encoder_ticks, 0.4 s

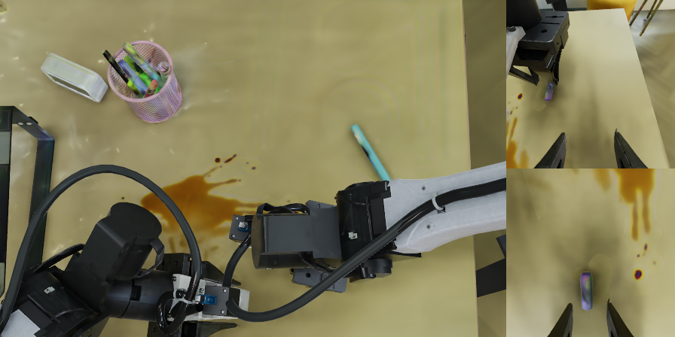R joints 74 107 66 -35 5 13, 116 -41 30, 14 20 -97, 87 -49 2, 30. L joints -57 85 38 -10 39 46, 83 75 82, -30 -69 -66, -91 41 -2, 44. Camera 5 2 873, 28 -1 -96, -32 -94 -8
2890,3269,2795,1647,2102,2195,30,1394,3017,2477,1930,2489,2574,44

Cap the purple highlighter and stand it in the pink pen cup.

2879,3037,2523,1848,2372,2432,37,1404,3263,2712,1886,2514,2628,44
